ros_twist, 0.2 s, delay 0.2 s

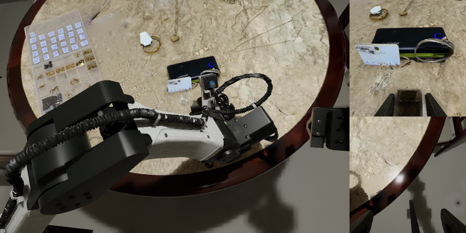R 262 -266 122, 48 -1 -88, 0 -100 1, 89. L 361 -14 14, 83 29 -47, 32 -95 -2, 40. Camera 42 -13 568, 44 11 -89, 10 -99 -7

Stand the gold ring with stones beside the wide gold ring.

right_twist: {linear: {x: 0.000, y: 0.000, z: 0.000}, angular: {x: 0.00, y: 0.00, z: 0.00}}
right_gripper: {position: 0.090}
left_twist: {linear: {x: -0.016, y: -0.008, z: 0.034}, angular: {x: 0.00, y: 0.00, z: 0.00}}
left_gripper: {position: 0.041}
